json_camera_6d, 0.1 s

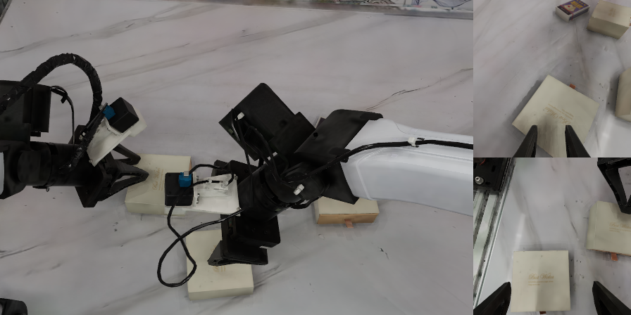R -28 95 662, -57 48 67, -8 -84 53, 86. L -151 15 746, 69 5 72, 48 72 -50, 31. Camera 707, 1 -55 -83
{"right": {"position": [-0.028, 0.095, 0.662], "rotation": [-0.817, -0.246, -0.521, -0.085, -0.844, 0.530], "gripper": 0.086}, "left": {"position": [-0.151, 0.015, 0.746], "rotation": [0.542, -0.692, -0.477, 0.476, 0.721, -0.504], "gripper": 0.031}}

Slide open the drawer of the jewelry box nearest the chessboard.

{"right": {"position": [-0.030, 0.071, 0.689], "rotation": [-0.795, -0.324, -0.512, -0.027, -0.825, 0.564], "gripper": 0.081}, "left": {"position": [-0.152, 0.015, 0.746], "rotation": [0.543, -0.691, -0.477, 0.476, 0.721, -0.503], "gripper": 0.030}}
